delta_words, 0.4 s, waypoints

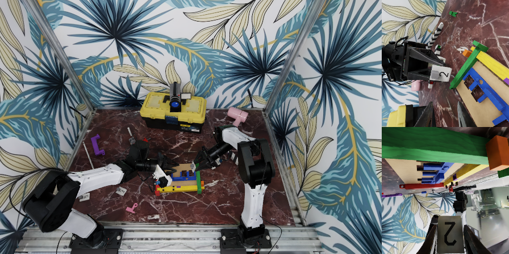R 36 788 387, -78 50 -37, 38 -9 -92, 31. L -57 758 367, 90 41 12, -32 83 -46, 30. Camera 898, 1 79 62, 100 -2 0

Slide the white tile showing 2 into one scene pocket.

R left 6 up 14 near 6 tipnear 6 cw 2 tipleft 2 close 10 L right 24 up 16 away 8 tipaway 10 cw 5 tipright 6 close 1
